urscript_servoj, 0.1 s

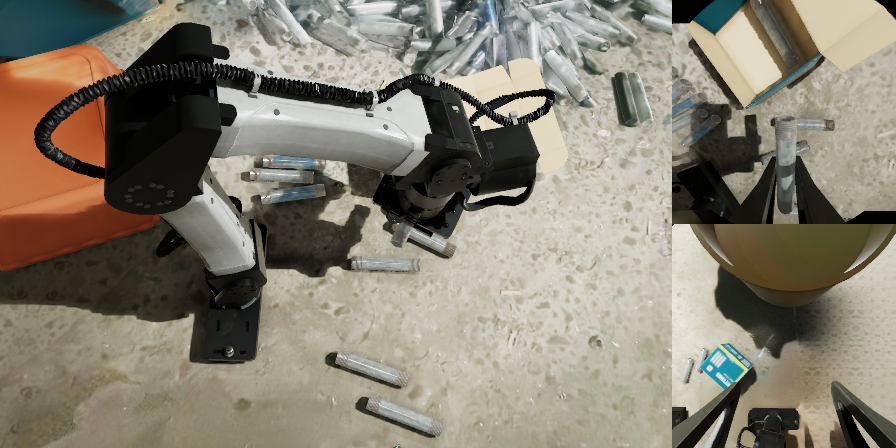R joints -12 78 97 -84 -6 -12, 277 -273 307, 44 0 -90, 1 -100 0, 94. L joints 12 84 58 -60 -13 -52, 241 319 101, 2 24 -97, 90 -42 -9, 19. Camera 145 1 750, -1 42 -91, 100 3 0
servoj([-0.2139, 1.3594, 1.6973, -1.4635, -0.0978, -0.2055]) # right
rq_move(0) # right
servoj([0.2071, 1.4637, 1.0083, -1.0506, -0.2302, -0.9080]) # left
rq_move(204) # left

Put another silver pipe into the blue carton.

servoj([0.3380, 1.5499, 1.1459, -1.1491, -0.2591, -0.9383]) # left
rq_move(238) # left
